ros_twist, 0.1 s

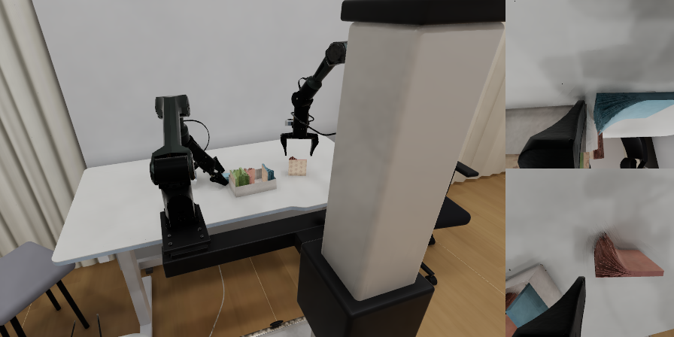R 362 -200 108, 1 0 -100, -36 -93 0, 98. L 428 112 16, -6 -64 -76, 100 -9 0, 99. Camera -637 305 638, 84 -26 -48, -30 -95 -2

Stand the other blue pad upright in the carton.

right_twist: {linear: {x: 0.000, y: 0.000, z: 0.000}, angular: {x: 0.00, y: 0.00, z: 0.00}}
right_gripper: {position: 0.100}
left_twist: {linear: {x: -0.001, y: -0.005, z: 0.013}, angular: {x: -0.04, y: -0.01, z: -0.04}}
left_gripper: {position: 0.096}
